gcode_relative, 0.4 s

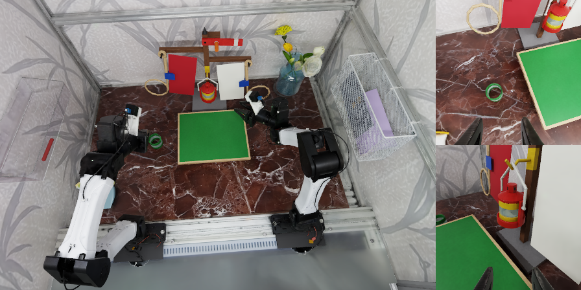R 457 -119 163, 59 79 -15, 80 -60 0, 40. L 298 242 272, 74 -20 -64, -26 -96 0, 39. Camera -135 4 987, 45 -2 -89, -7 -100 -1

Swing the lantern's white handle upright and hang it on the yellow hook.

M2
